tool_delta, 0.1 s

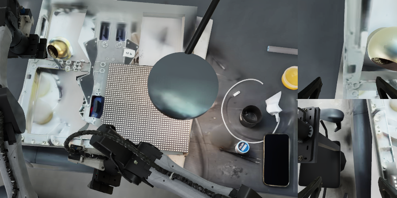R -141 972 146, -59 81 -2, 15 13 98, 92. L -361 1001 496, 5 99 12, 100 -4 -4, 88. Camera 1076, 0 94 33, 100 0 0

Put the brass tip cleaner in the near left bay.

R488536412478509506501 L531544474501517506501
